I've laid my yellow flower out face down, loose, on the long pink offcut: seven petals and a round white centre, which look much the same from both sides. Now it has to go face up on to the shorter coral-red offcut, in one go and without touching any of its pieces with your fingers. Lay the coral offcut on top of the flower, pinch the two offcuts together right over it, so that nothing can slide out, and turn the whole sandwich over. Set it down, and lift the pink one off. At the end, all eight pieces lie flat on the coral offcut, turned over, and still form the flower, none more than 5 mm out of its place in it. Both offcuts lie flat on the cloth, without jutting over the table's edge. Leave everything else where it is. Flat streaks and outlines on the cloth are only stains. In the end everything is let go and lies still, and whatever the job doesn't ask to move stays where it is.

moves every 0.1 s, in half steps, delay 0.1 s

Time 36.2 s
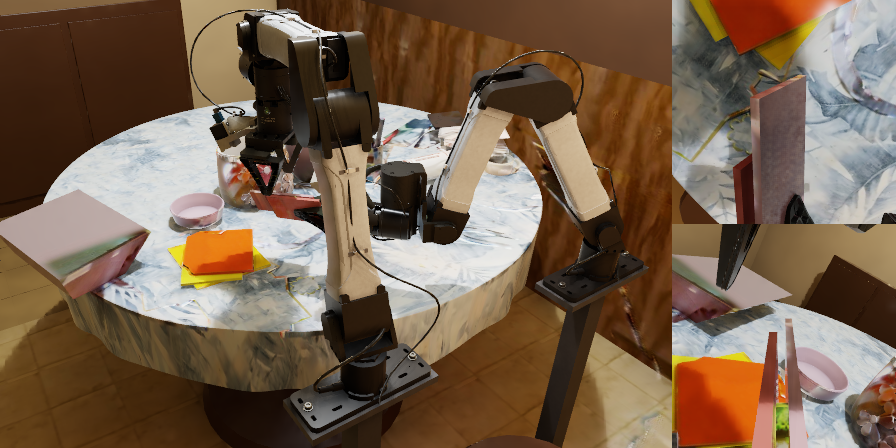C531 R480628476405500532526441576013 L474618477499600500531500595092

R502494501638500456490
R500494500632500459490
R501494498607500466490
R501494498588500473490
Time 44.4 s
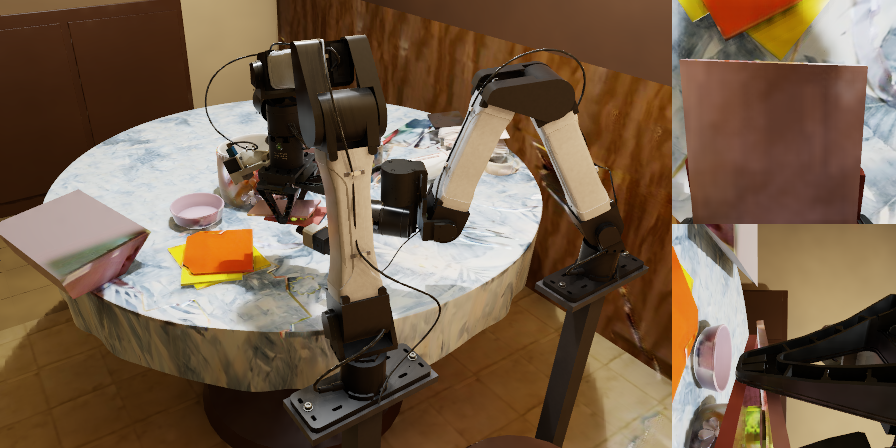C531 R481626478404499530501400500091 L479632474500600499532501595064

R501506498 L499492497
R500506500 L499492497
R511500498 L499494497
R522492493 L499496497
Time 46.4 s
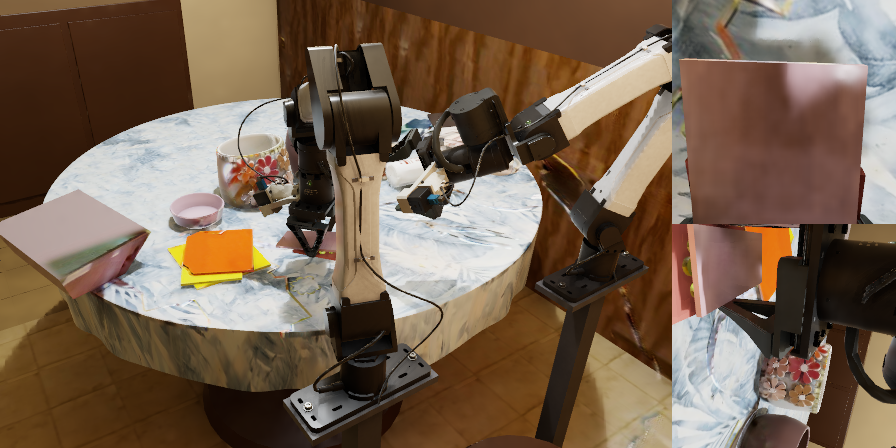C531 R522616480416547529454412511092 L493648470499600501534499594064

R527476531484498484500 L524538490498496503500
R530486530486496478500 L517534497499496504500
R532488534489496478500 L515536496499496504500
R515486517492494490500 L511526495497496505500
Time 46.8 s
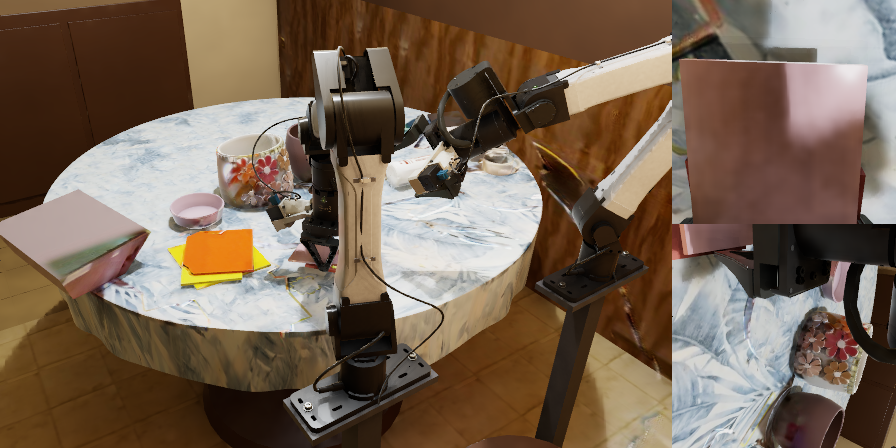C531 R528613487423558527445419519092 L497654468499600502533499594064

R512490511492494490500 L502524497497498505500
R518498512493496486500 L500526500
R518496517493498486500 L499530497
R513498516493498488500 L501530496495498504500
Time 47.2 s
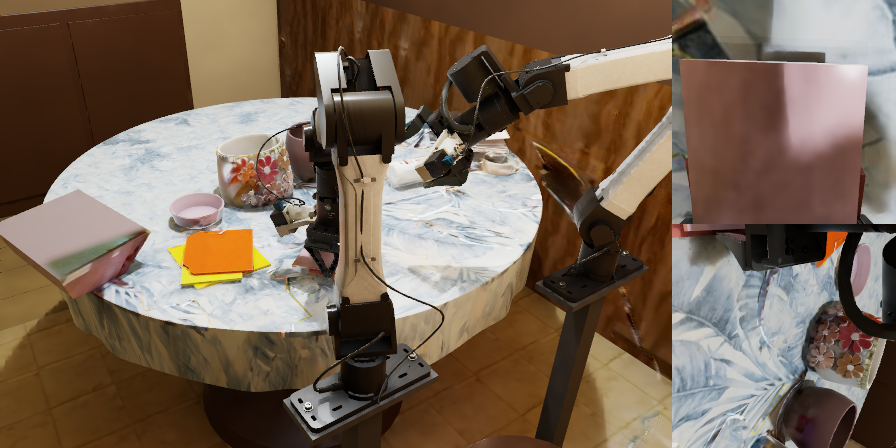C531 R531611490426563524440423520092 L498656468499600503533498594064

R509502511495496489500 L501528496495498504500
R510506510495496489500 L499530494493498503500
R510508510495498487500 L499530494492500504500
R512508511495498487500 L498532496492500504500
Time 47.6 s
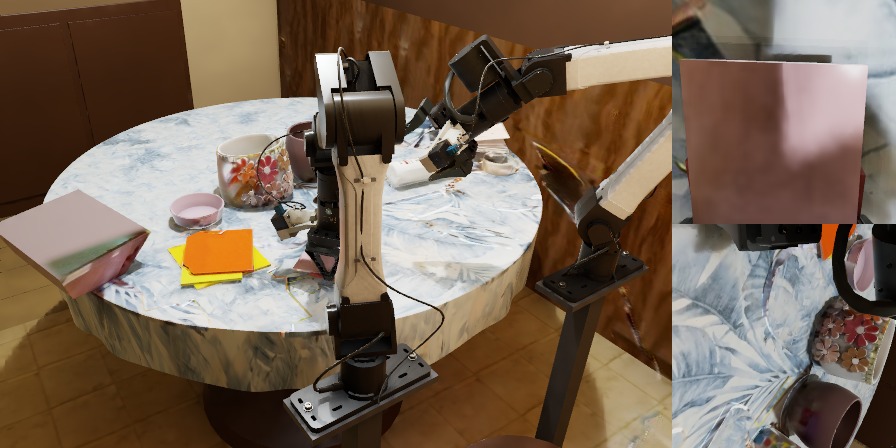C531 R533609492429566523437425521092 L498658468499600504532497595064

R507510507495498489500 L499528494492500504500
R502510504497498493500 L499526494492500504500
R500512500497498493500 L499524494493500503500
R502514501497500493500 L498524496493500503500
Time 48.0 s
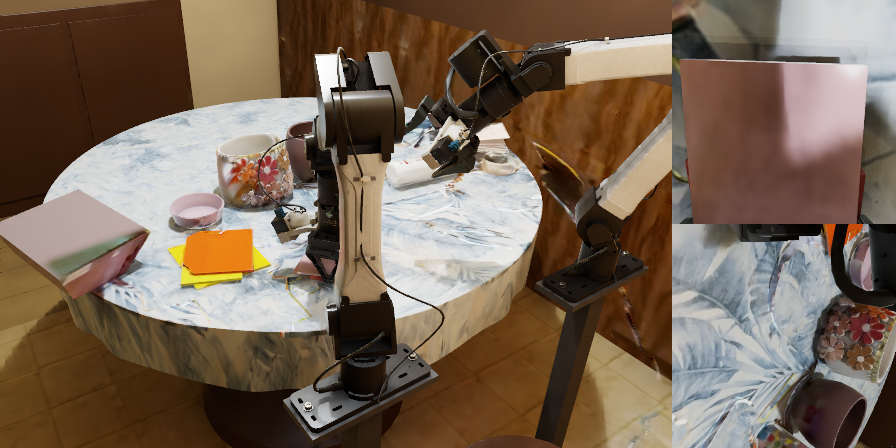C531 R534609493429567522436426521092 L498659468499600504533497594064

R502512501497500493500 L497522493492500504500
R502512501497500493500 L498522496492500504500
R502510501496500495500 L498520496493500503500
R502506501 L498520496493500503500
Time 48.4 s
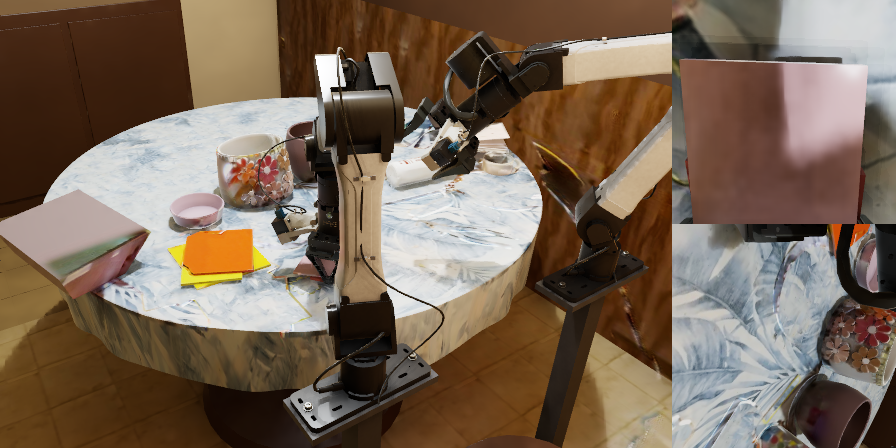C531 R534610493431569521434428522092 L498660468499600503533498595064

L498514496495498504500
L498508499
hold
L498504499
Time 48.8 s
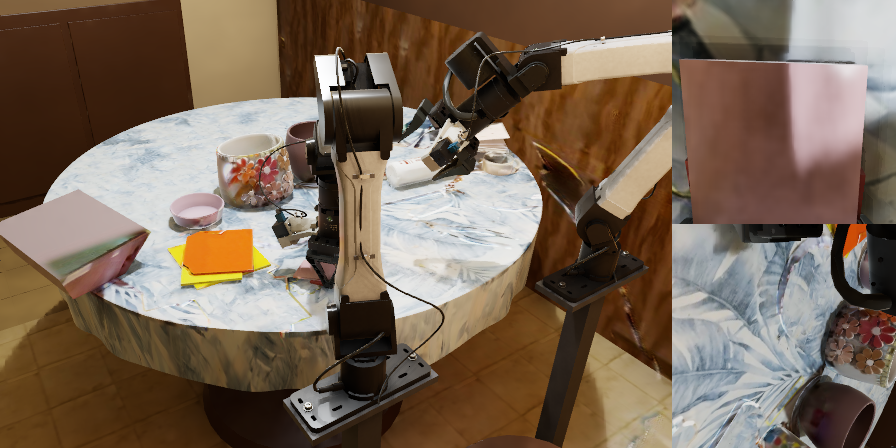C531 R534610493431570520434428522092 L498661468498600501532500595064

hold
L498504499
L498504499
L498504499
L498504499
L498504499
L498504499
L498504499
L498500499
L498498499
L498498499499500502529
L498498499499500502529
L499500502500500500516
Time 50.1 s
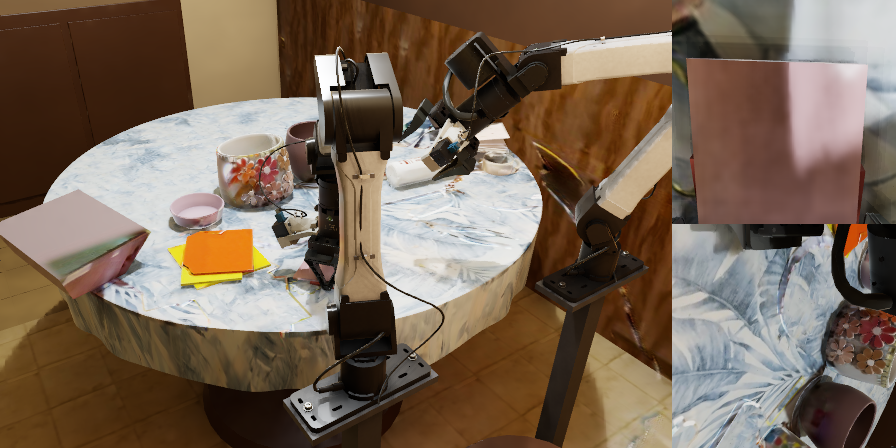C531 R534610493431570520434428522092 L498661467497600501532500595092

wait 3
L486496507
L472494513499502497500
L462494517
L457494521
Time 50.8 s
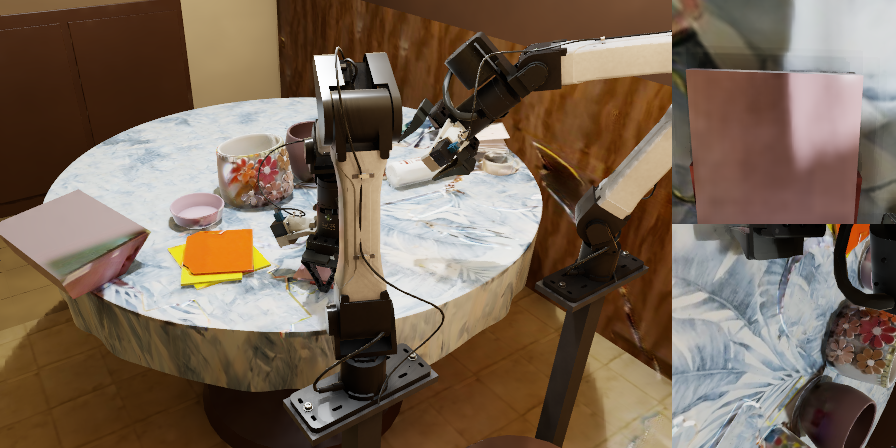C531 R534610493431570520434428522092 L495661469498600500532500595092

L460494519501504496500
L466494518
L474494514
L479494513
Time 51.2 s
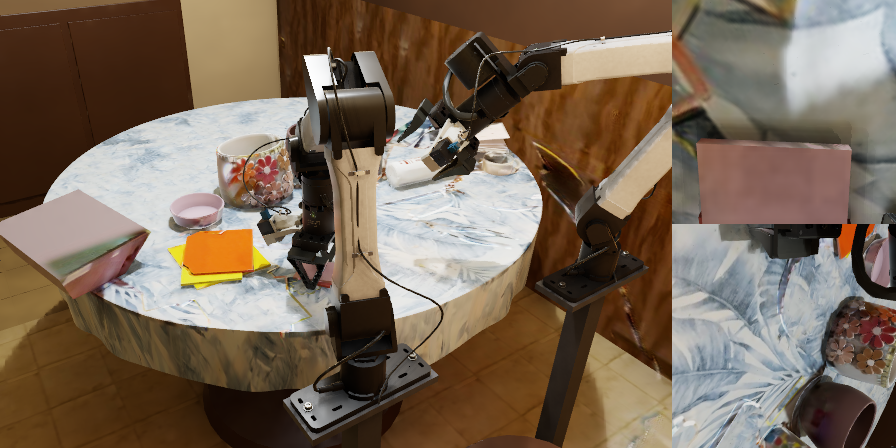C531 R534610493431570520434428522092 L491661470498600500533501595092

L479494513
L475496515
L475496515
L479496513
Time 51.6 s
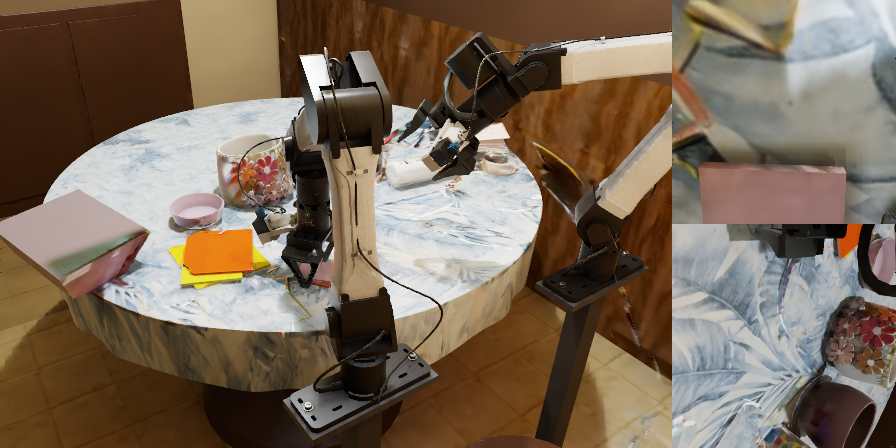C531 R534610493431570520434428522092 L488661471499600500533500594092

L482496509
L484496509
L487496508
L487496508
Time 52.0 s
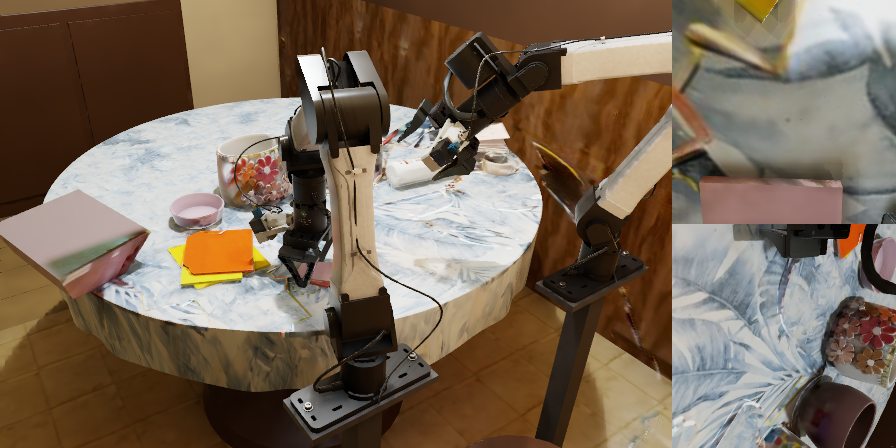C531 R534610493431570520434428522092 L488661472499600500534500594092

L487496508
L488496507
L491496506
L497496505
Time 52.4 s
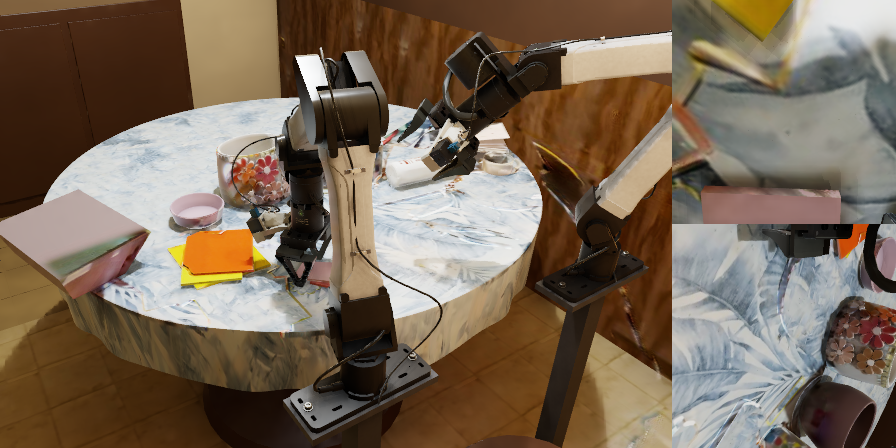C531 R534610493431570520434428522092 L486661472499600500533500594092

L499496504
hold
hold
hold
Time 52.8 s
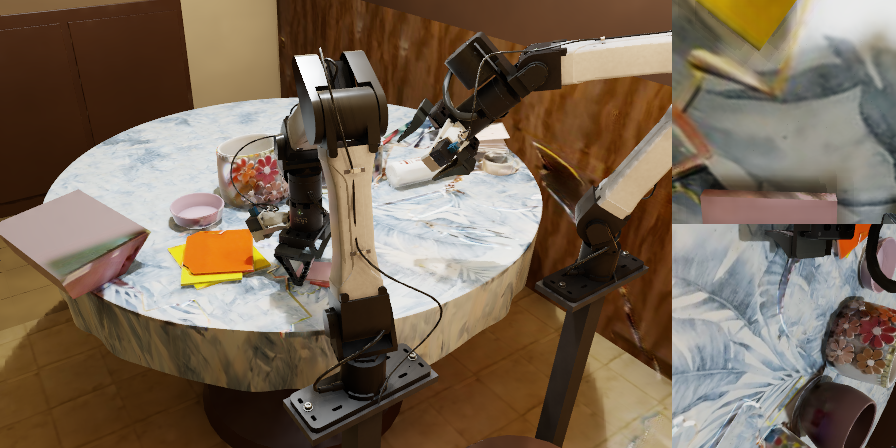C531 R534610493431570520434428522092 L486661472499600500534500594092

L501500498
L499500497
L499500497500500500460
L501500496500500500460
L502500497500500500478
L502500497500500500495
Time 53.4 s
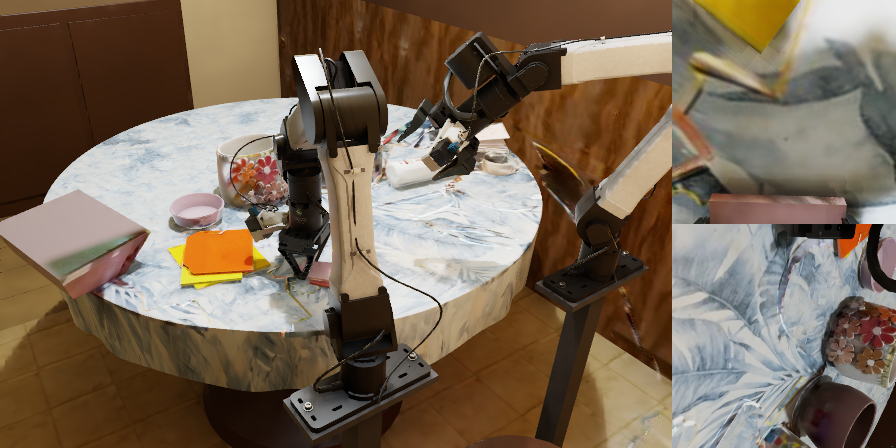C531 R534610493431570520434428522092 L486661472499600500534500594053

L502500497500500500495
L502500497500500500495
L501494498502500501505
L500490500504500501500
L501482503506500502500
L499476504508500503500
L499466509512500503500
L498458511517500504500
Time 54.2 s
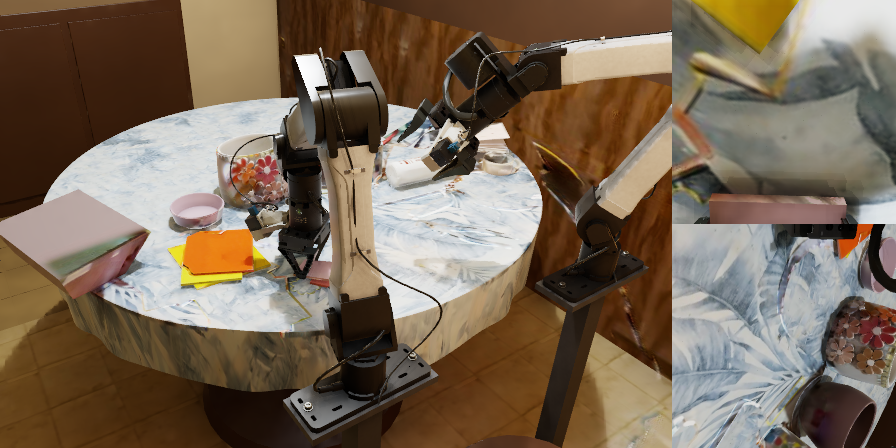C531 R534610493431570520434428522092 L486660473499600502534499594053

L499450509508500503500
L501446503500500500500
L505444525499500502500
L507440551501500506500
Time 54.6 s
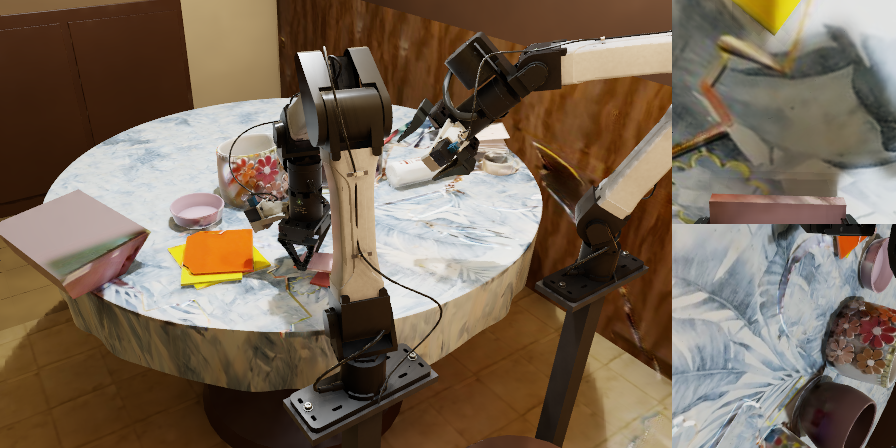C531 R534610493431570520434428522092 L486653472499600500534500594053

L515462573505500511500
L528494584506500516500
L522510556501498513500
L519514554502494516500
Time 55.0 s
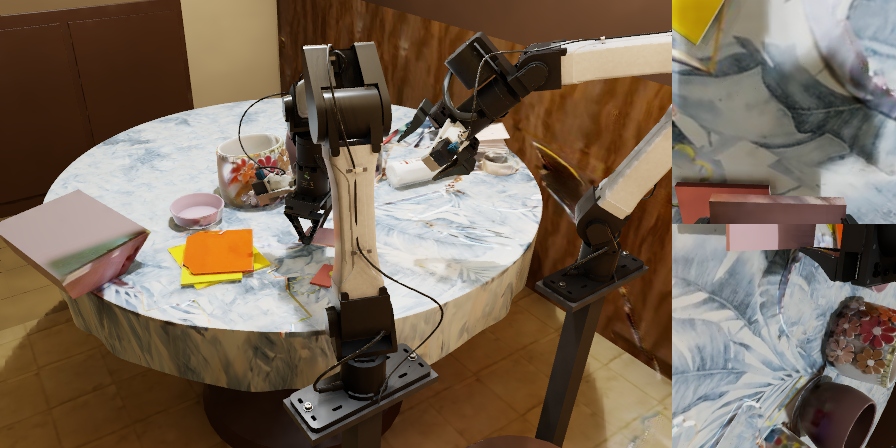C531 R534610493431570520434428522092 L490649483495600502536500593053

L514512565505494518500
L516510559506496516500
L513522545504496512500
L506528533503494509500
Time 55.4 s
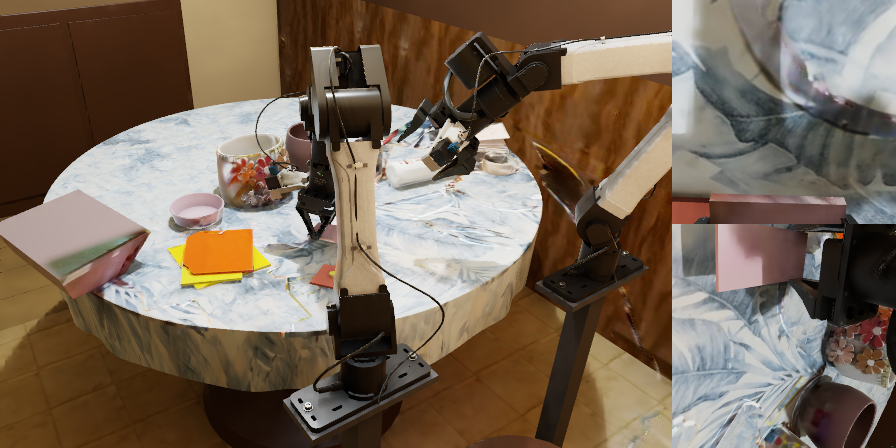C531 R534610493431570520434428522092 L492651490490599503535501593053

L504526529504496508500
L505526518503498507500
L504522512501498506500
L504526505
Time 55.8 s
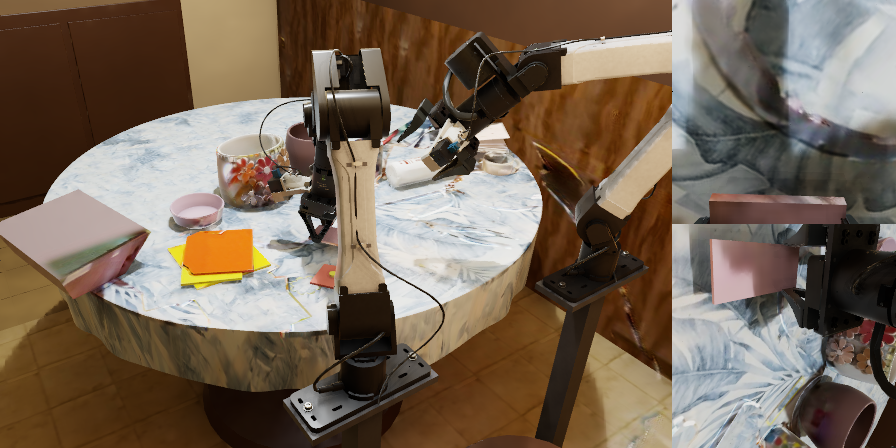C531 R534610493431570520434428522092 L492655494488599505534499594053

L506530502
L504526501
L505528496
L506530495
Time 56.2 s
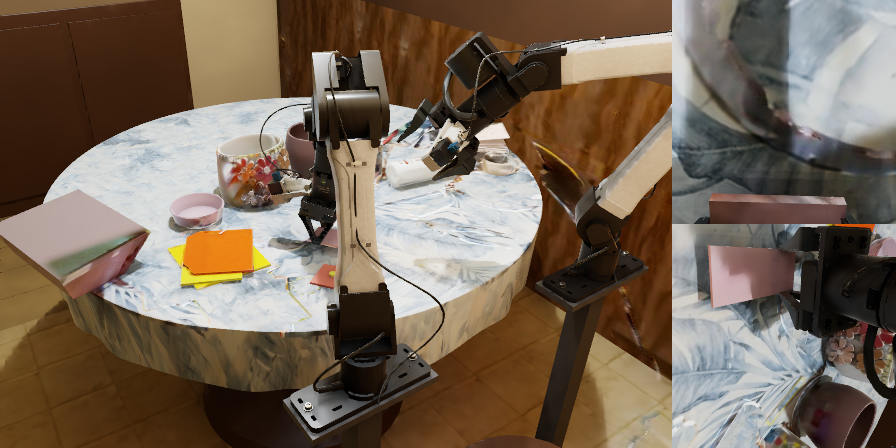C531 R534610493431570520434428522092 L491657495488599506534498594053

L507530490
L506528487495500504500
L506526487495500504500
L508522488495500504500
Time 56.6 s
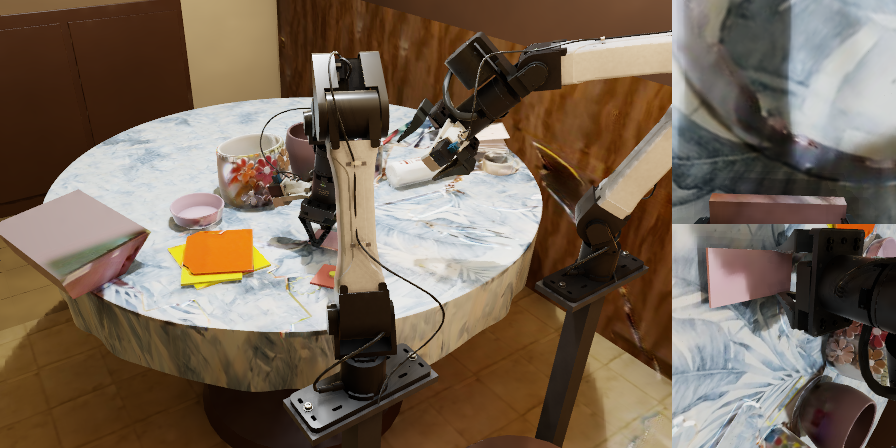C531 R534610493431570520434428522092 L491659496487599507534498594053

L508520488495500504500
L507520490495500504500
L507518490495500504500
L505518489493500503500
L507518490493498503500
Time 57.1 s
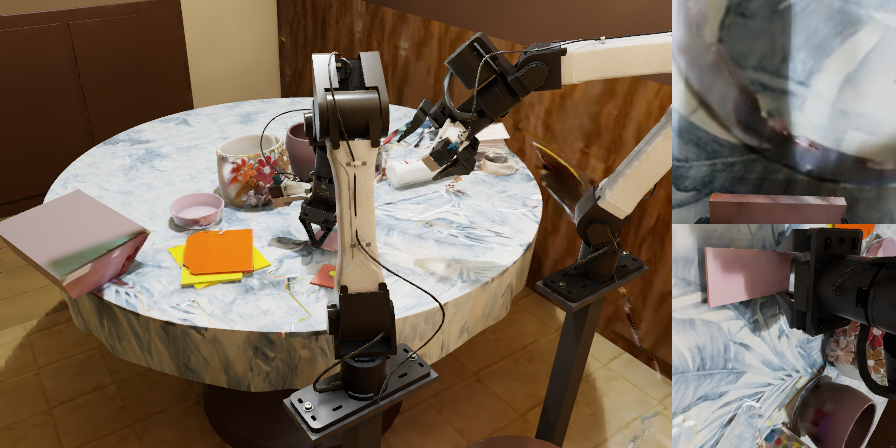C531 R534610493431570520434428522092 L491659495487599507534498594053

L507516490
L503510492
L501504496
hold
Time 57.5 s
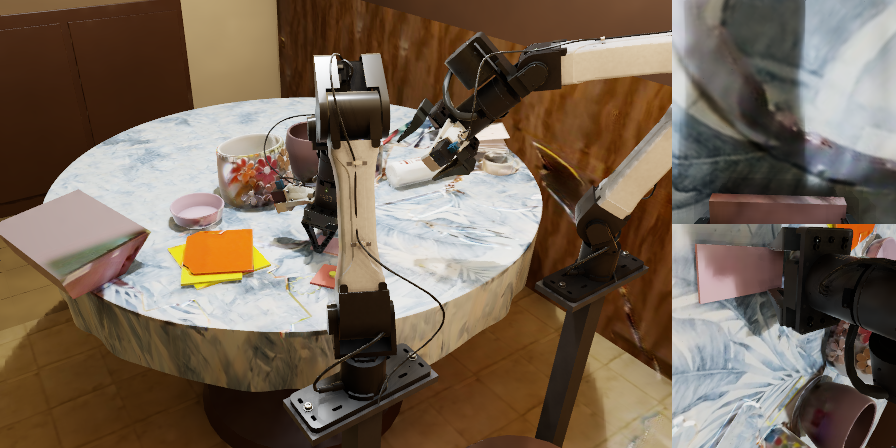C531 R534610493431570520434428522092 L492661494486599504533501594053

hold
hold
L500500500500502500528
L500500500500502500528
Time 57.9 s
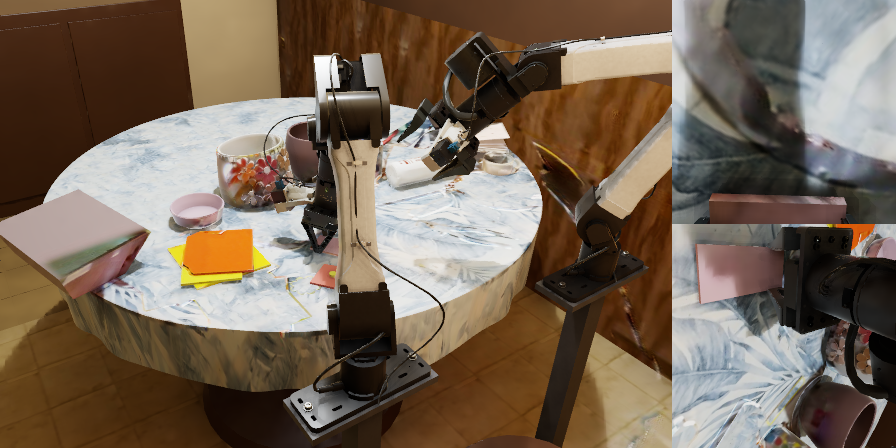C531 R534610493431570520434428522092 L492661494486599504533501594066

L500500500500502500515
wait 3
L499496502503500499500
L501490503
L499480504507500500500
L499470509510500500500
L499454504508500498513
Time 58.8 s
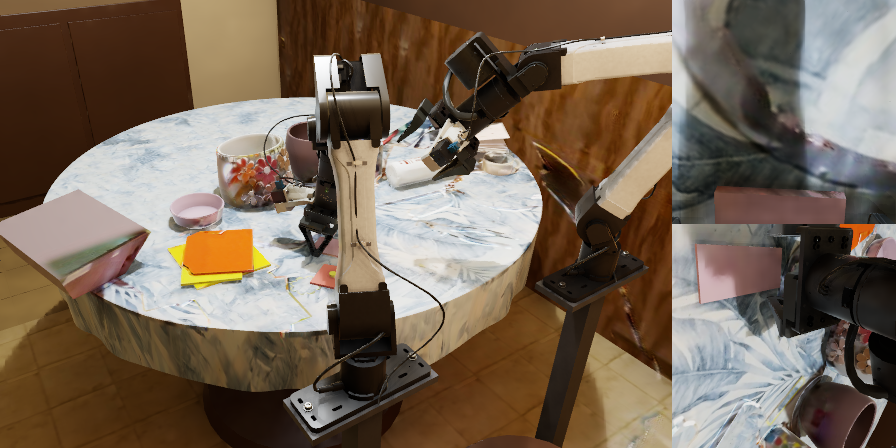C531 R534610493431570520434428522092 L492661494486599504533501594080

L501438503506500495513
L501404491504498491506
L501372491507496486500
L501354491514496483500
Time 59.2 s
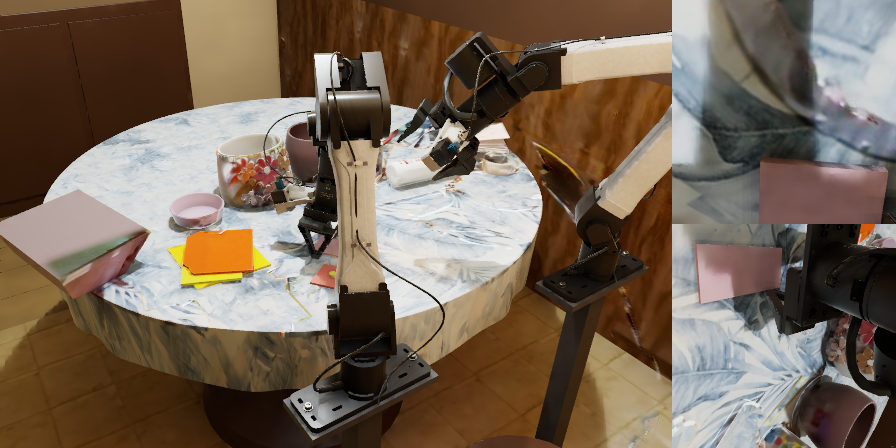C531 R534610493431570520434428522092 L493655487488599495533509594092

L498356484516494480500
L499384487515496481500
L502410494516496484500
L503436507515498488500
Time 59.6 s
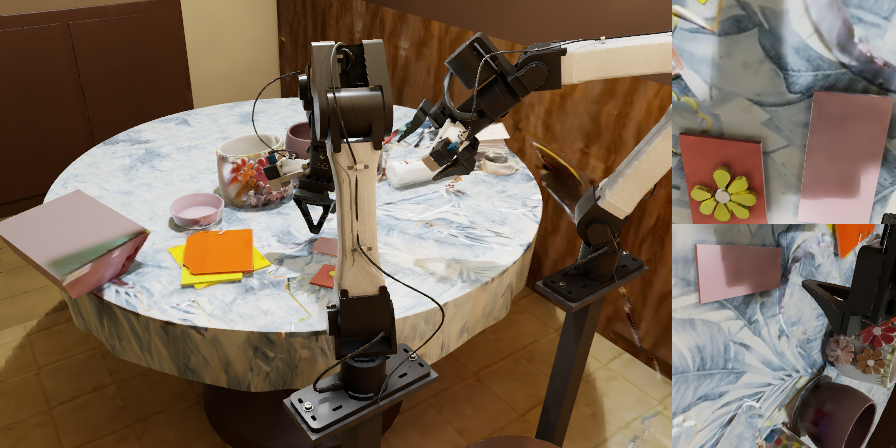C531 R534610493431570520434428522092 L493640482495600494532507595092

L502450511516498491500
L499456516516498494500
L497458515515498496500
L497458515515498496500
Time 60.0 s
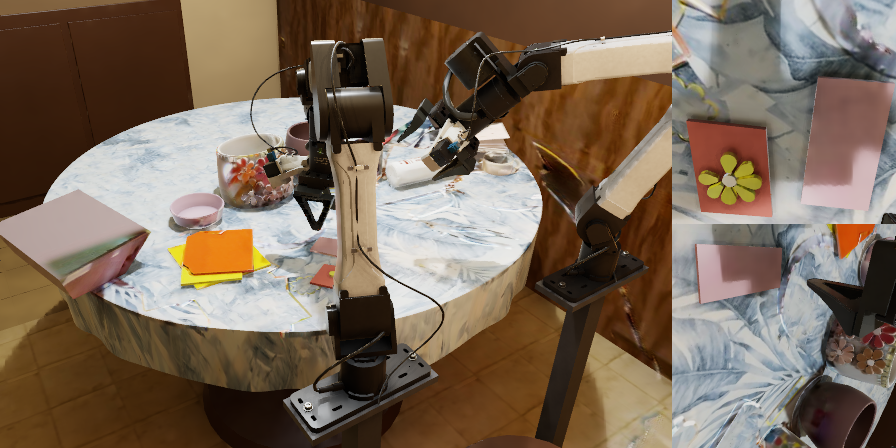C531 R534610493431570520434428522092 L494639482497600494532507595092

L497458515515498496500
L498464513512498496500
L500478507508500498500
L501492503
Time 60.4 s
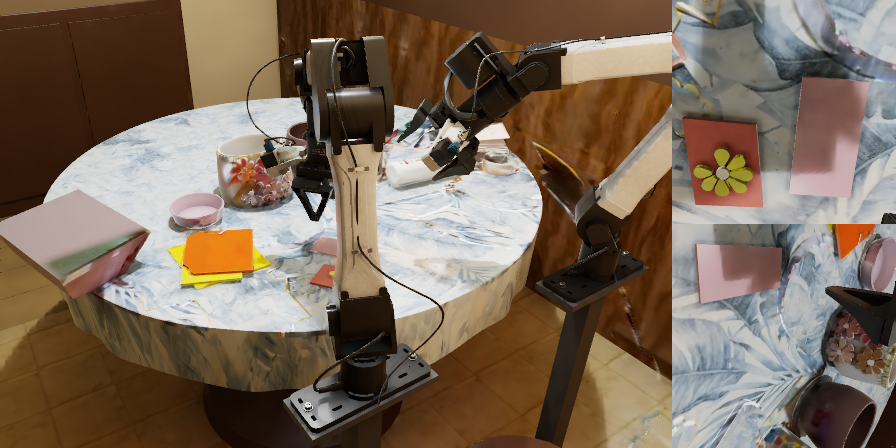C531 R534610493431570520434428522092 L493633484498600500531500595092

hold
hold
hold
hold
